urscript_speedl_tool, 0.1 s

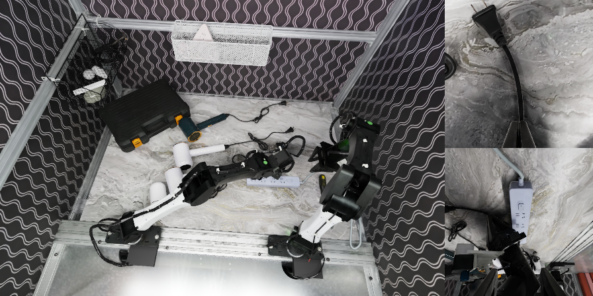R 350 815 411, -45 89 2, -6 0 -100, 42. L 243 974 487, 34 81 48, 82 0 -57, 4. Camera 988, 1 86 51, 100 -1 0

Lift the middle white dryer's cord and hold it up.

speedl(in_tool([0.000, 0.000, 0.000, 0.00, 0.00, 0.00]), a=5) # right
rq_move(141) # right
speedl(in_tool([0.033, 0.000, -0.046, 0.00, 0.00, 0.00]), a=5) # left
rq_move(255) # left
